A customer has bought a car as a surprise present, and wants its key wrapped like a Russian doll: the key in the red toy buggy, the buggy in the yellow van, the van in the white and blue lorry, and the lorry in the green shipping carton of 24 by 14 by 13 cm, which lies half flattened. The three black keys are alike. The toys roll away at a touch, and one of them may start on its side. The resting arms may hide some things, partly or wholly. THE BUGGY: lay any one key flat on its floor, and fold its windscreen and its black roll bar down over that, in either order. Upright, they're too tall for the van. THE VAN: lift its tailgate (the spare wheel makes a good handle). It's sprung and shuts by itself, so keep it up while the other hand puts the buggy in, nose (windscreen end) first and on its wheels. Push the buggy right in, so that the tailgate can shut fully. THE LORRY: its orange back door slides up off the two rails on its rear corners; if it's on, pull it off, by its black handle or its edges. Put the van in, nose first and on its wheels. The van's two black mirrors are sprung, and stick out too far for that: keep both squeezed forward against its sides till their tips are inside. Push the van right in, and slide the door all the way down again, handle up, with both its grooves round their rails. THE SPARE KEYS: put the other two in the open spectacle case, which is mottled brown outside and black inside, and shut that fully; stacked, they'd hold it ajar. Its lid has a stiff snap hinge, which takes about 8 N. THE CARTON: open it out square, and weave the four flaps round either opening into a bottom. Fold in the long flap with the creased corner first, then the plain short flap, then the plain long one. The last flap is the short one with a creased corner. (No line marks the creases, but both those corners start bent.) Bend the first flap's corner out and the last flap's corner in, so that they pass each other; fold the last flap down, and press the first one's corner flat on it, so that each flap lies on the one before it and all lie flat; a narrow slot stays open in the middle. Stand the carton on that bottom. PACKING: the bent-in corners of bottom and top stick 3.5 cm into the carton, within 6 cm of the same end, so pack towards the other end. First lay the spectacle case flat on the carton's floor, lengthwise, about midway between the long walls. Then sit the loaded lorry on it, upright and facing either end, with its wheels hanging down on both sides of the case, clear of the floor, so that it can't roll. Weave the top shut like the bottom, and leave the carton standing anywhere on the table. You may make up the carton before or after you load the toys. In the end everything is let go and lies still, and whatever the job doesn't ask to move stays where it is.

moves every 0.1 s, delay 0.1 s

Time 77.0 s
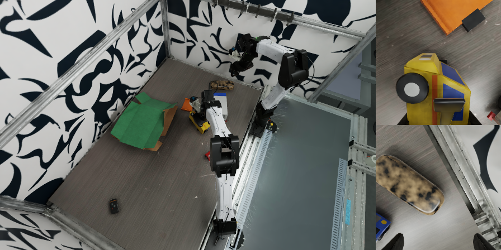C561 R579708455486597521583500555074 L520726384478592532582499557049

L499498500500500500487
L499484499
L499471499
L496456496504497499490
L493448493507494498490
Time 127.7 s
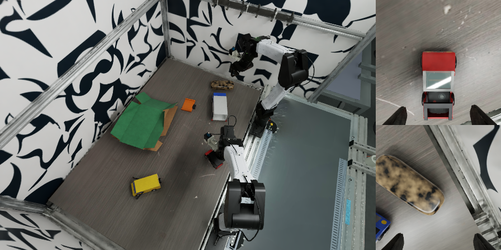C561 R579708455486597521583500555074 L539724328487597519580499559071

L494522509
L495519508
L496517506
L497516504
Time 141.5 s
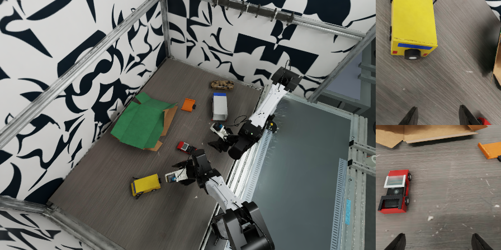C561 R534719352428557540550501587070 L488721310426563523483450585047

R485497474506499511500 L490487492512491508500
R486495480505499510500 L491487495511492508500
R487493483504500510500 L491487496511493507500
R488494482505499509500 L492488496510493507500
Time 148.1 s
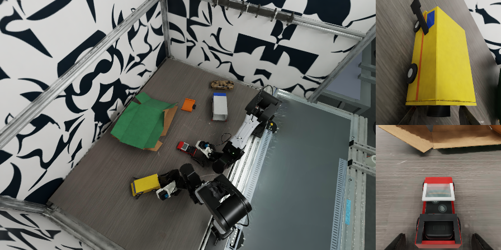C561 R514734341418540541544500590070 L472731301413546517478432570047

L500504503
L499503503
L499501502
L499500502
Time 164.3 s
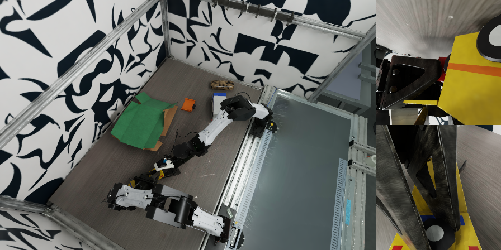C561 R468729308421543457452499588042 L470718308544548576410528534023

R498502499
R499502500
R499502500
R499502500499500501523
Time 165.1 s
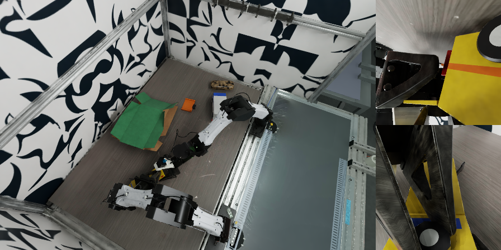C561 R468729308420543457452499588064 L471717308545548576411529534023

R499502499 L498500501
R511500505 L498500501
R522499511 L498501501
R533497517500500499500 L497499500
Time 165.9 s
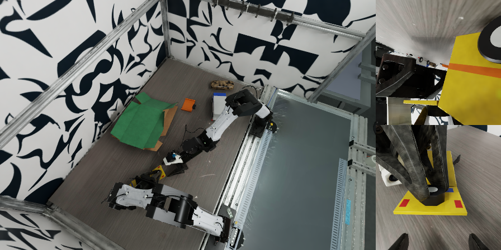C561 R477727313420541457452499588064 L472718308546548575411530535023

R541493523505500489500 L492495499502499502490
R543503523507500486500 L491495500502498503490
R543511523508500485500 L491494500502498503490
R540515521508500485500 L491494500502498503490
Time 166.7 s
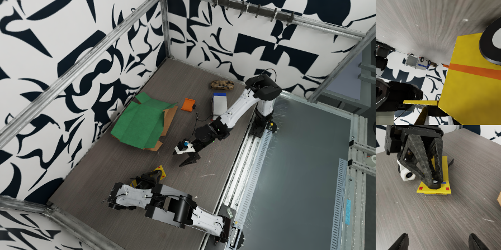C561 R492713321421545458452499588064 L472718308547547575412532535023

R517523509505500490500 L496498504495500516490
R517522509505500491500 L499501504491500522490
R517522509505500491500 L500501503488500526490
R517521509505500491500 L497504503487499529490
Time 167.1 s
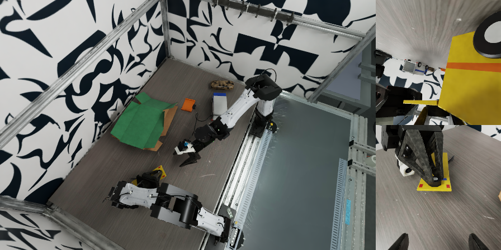C561 R492714321422546458452499588064 L473718308542555572409525534023

R516521509505500491500 L492508502486499530490
R516521509505500491500 L489511502486498530490
R516521509505500491500 L487511501485498531490
R516521509504500491500 L485509501487497530490
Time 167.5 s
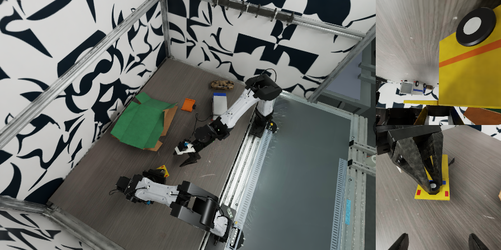C561 R492714321422547458452499588064 L476719309528572563406508533023

R516521509504500492500 L483506500488497529490
R515518507504500492500 L481504500490496526490
R513514506503499493500 L481503499491496523490
R511512505503500494500 L482502499493497521490
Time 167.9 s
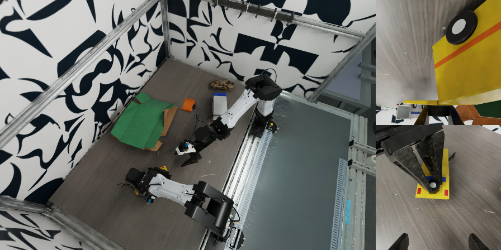C561 R494716322423549459452499588064 L477722310513583554406493534023

R511511505503500494500 L483500499494497519490
R511511504503499495500 L485498499496497516490
R511511506503500495500 L485496500498497513490
R510511506503500495500 L486495500499498511490
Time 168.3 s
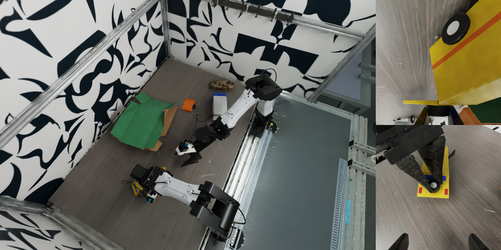C561 R494717322424549459452499588064 L476723309504587548407485534023

R510510505503500495500 L487495501500498509490
R510511505503500495500 L488495501500498509490
R510511505503500495500 L489495501501499508490
R510511506503500495500 L489495501501499508490
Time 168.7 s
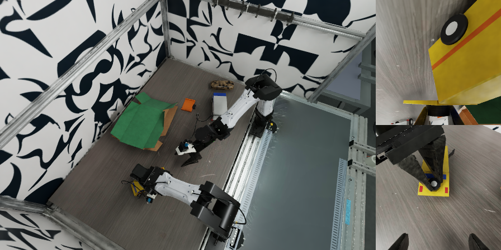C561 R494717322423549459452499588064 L475723309502588547407484533023

R510511506503500495500 L490495501501499508490
R510511506503500495500 L490494501501499508490
R510511505503500495500 L490495501501499508490
R510511505503500495500 L490495501501499508490
R509510505502500495500 L490494501501499508490
R508509505502500496500 L490494501501499508490
R508508504502500496500 L490494501501499508490
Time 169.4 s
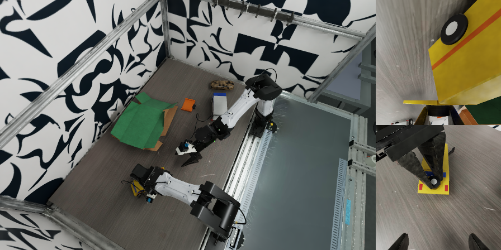C561 R494717323424550459452499588064 L475724309502588547407484533023

R509508504502499496500 L490494501501499508490
R508508504502500496500 L490494501501499508490
R508508504502500496500 L491495502501499507490
R508508503502499496500 L492496502501499505490
R508508503502499496500 L494498503501500504490
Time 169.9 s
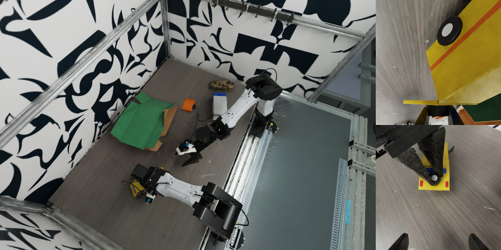C561 R494717323424550459452499588064 L474723309498588547407480532023

R508508503502499496500 L496498503501501503490
R508508503502499496500 L497498503
R508508503502499496500 L497498503
R508508502502499496500 L497498503
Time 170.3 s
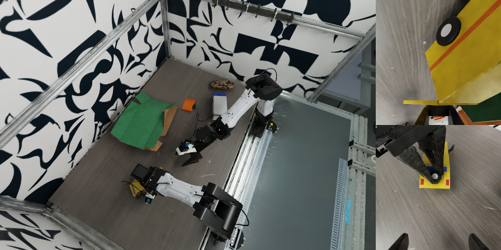C561 R495717323424551459452499588064 L473723309497588547407480532023

R508508502502499496500 L497498503
R508508502502499496500 L497498503
R508508503502499496500 L497498503501501502524
R508507503502499496500 L498498503501501502524
R507506502502499497500 L498499503501501502517
R506506501501499497500 L499499502
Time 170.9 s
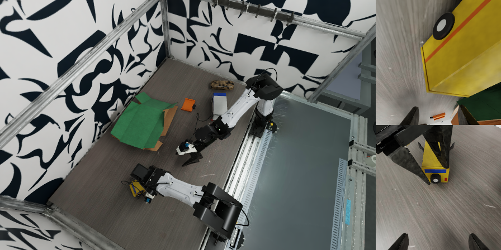C561 R495718323425552460452499588064 L473722309496588547408478532045

R505506501
R505506502
R510507516501503495500 L501491497
R515507530501507493500 L500481494
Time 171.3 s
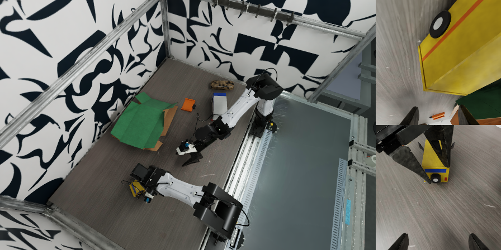C561 R495718323425552460452499588064 L472722309495588548408478532045

R518508543501510491500 L500473491
R513506535501509492500 L499476493
R513507535501509492500 L498475492
R516511537502510490500 L500476490
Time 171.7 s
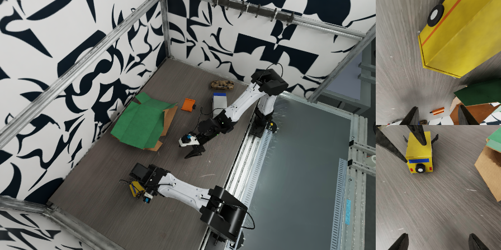C561 R498717333424555465459501591064 L473716308494587548408476532045

R520513544502511489500 L500472489
R515512536502509491500 L500477492
R515511536502510491500 L500484494497502501500
R517513537502510489500 L500491496494504502500
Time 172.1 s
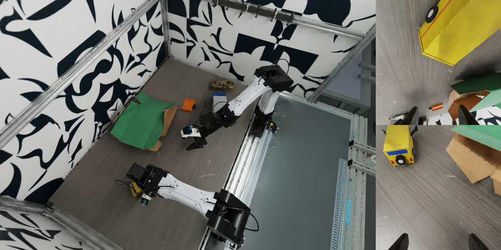C561 R502717344424559473469503595064 L472709306493588548408476532045

R521514544502511488500 L498493496491506503500
R517512536501509490500 L496495497492505503500
R518513535501509490500 L495500497490506504500
R520514536501509489500 L495506496488506504500
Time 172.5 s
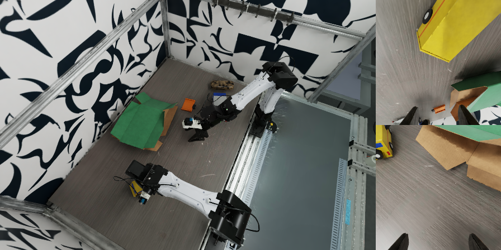C561 R504717355425564481478504598064 L472706305492590544410474536045

R523515542501511487500 L493509496485507505500
R519513533501509489500 L493508497488506504500
R520513532501508489496 L492507496488506505500
R522515534501508488500 L491508495487506505500
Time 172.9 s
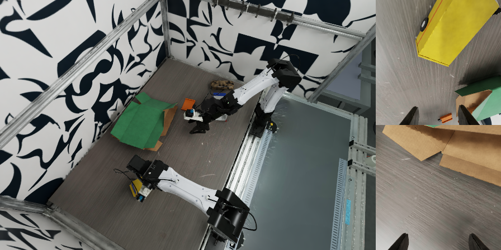C561 R508717368428568489490505599063 L471707305489593535414474544045

R525515541501510487500 L490508496485507506500
R521514532501508489500 L491507497488506505500
R522514529500507489495 L491507496487506505500
R523515531500507488495 L490507495486506506500
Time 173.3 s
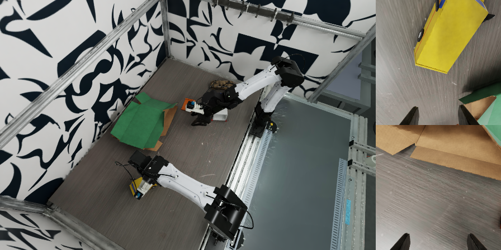C561 R511717379431573498501504600060 L469708304485596526418474551045

R526515539500509487500 L489508496484508507500
R521513530500507489500 L491507496487506505500
R521512528500506489500 L491507495487506505515
R521511529500506488500 L489506494486506506515
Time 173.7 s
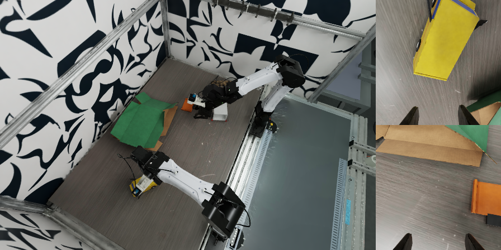C561 R515719391437577505513504599056 L468709304481597516423475559049

R522509536500507488500 L489507495484507507508
R517505529500506491500 L490506496487506505500
R515503526500505492500 L490506495487506505517
R514502524500504492500 L489505495487505506517
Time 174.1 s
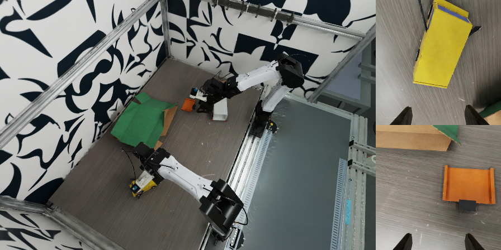C561 R520721402444582511523503597056 L467710304476597508427477565060

R514502526500504492500 L490505496487506506509
R513502525500504492500 L490505497488506505500
R512504518500503492500 L490505497489505505500
R509506508499500493500 L487506496486506507516
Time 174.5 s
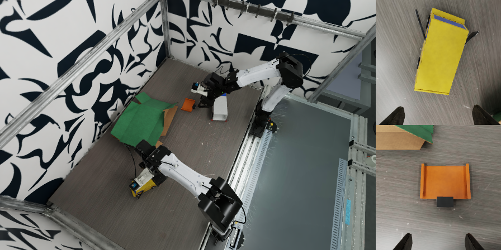C561 R523720411448584516531501595056 L465711303472596500432480571076

R507507502499499494500 L485507497482508510516
R505508499499498494500 L483508497479510511509
R504507498499498495500 L482507496479510511500
R504507498499498495500 L483505495481508510500
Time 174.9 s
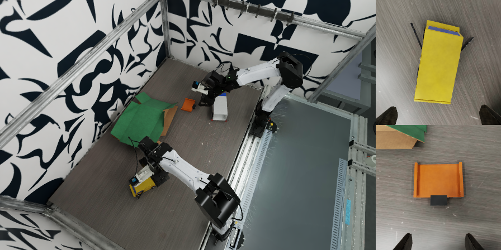C561 R524720412449585516532501595056 L464713303464593489439485578091

R504507498499498495500 L483504494483507510500
R503507498499498495500 L484504495483507510500
R503507499499498495500 L486505496484507509500
R503507499499499496500 L489507495485506507500
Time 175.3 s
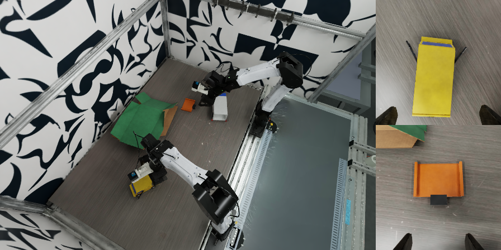C561 R524720412450585516532500595056 L460713302455587481446490584091

R503507498499499496500 L492508494488504504500
R503507498499499496500 L494508494490502502500
R504507498499499496500 L496508494492501501500
R504507499499499496500 L497508495493501500500
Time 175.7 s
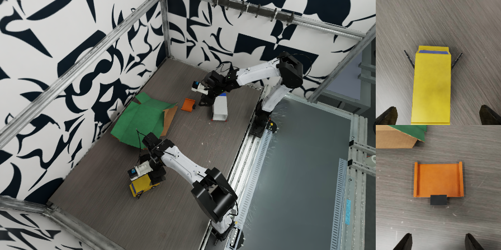C561 R524720412450585516532500595056 L459713302450584477449493586091

R504507499499499496500 L497508496494501500500
R503507499499499496500 L498508496494501500500
R503507498499499496500 L498508496494501500500
R503507498499499496500 L498508496494501500500
R504507498499499496500 L498508496494501500500
R504507499499499496500 L499508496494501500500
R504507499499499496500 L499508496494501499500
R503507499499499496500 L499508496494501499500
R503507498499499496500 L499508496494501499500
R503507498499499496500 L499508496494501499500
R503507499499499496500 L499508496494501499500
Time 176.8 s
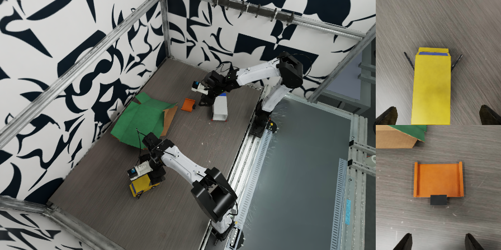C561 R524720412450585516532500595056 L458713302449583476450494586091

R504507499499499496500 L499507496495500499500
R504507499499499496500 L499504497497500500500
R503507498499499496500 L500501498
R503507498499499496500
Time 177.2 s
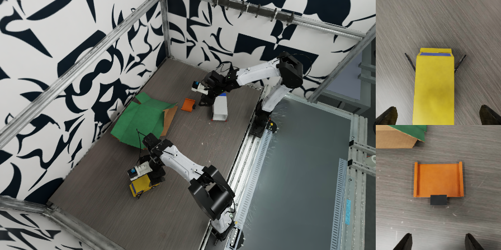C561 R524720412450585516532500595056 L458715301450582473450498587091

R503507498499499496500
R504507499499499496500
R504507499499499496500
R503506499499499496500
R503506498499499496500
R503506498499499496500
R503505499499499496500
R503505499499499496500
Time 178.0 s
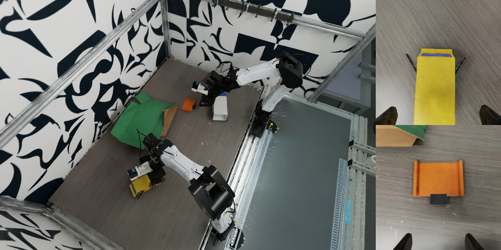C561 R524720412450585516532500595056 L458715301450582473450498587091

R502505499499499497500
R494514502499499497500 L492508494
R486523505499499497500 L485517488
R487521504499499497500 L485515489
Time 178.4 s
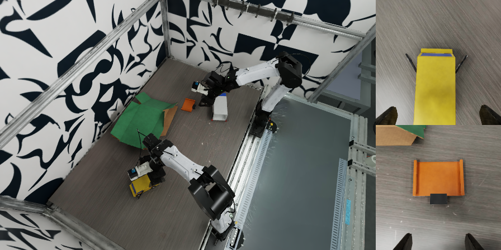C561 R524722412452586516532500595056 L458716301450582472450499587091

R485519505 L481518490501501500500
R483513506 L481518494
R483512506 L485517496
R487515504 L487518497
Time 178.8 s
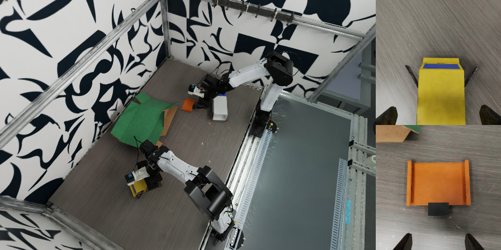C561 R521728413454587515532500595056 L454720297449581471451500587091

R490514504 L489516500
R491513503 L490516500
R494511502 L492514500
R495510502 L493512501
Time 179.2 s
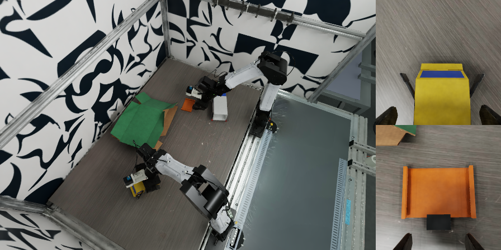C561 R518732414453587515532500595056 L452725295449581471451500587091

R496510502 L493511501
R497513501 L494512501
R498514501 L494513499
R499514501 L495514499
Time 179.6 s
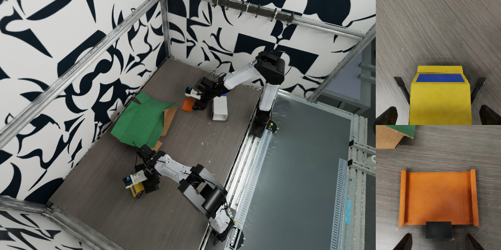C561 R516734415452586516532500595056 L450727295448581472452500588091

R500512500 L495511500
R501509500 L496508501
R503508500 L496505501
R503508499 L497505501
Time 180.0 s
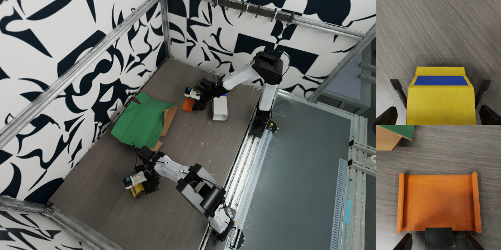C561 R515735415451586516532500595056 L450729295448581472452500588091

R504509499 L497505501
R504509499 L497505500
R504509499 L498505500
R504509499 L498505500
R504509499499499497500 L498505500
R504508499 L498505500
R504506499 L498505500
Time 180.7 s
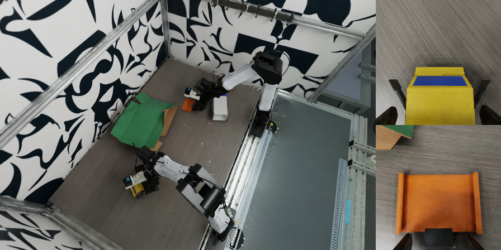C561 R515736415452586516532500595056 L450729295448581472452500588091

R504506499 L498505500
R504506499 L498505500
R504506499 L498504500
R504506499 L499503501
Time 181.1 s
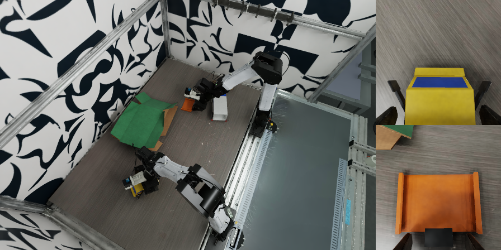C561 R515736415452586516532500595056 L449730295449581473451499587091

R504506499
R504506499
R504506499
R503504499
